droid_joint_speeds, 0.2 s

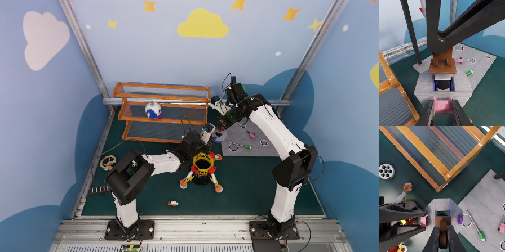R joints 25 109 117 -69 -9 -17, 406 -87 250, 35 32 -88, 68 -73 1, 10. L joints -43 103 55 33 2 0, 370 -56 184, 67 -70 -25, -72 -70 1, 24. Camera -138 74 882, 64 -2 -77, 0 -100 2

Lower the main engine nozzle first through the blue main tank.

[0.00, -0.06, -0.21, 0.15, 0.00, 0.00, 1.00, 0.00, 0.00, 0.00, 0.00, 0.00, 0.00, 0.90]
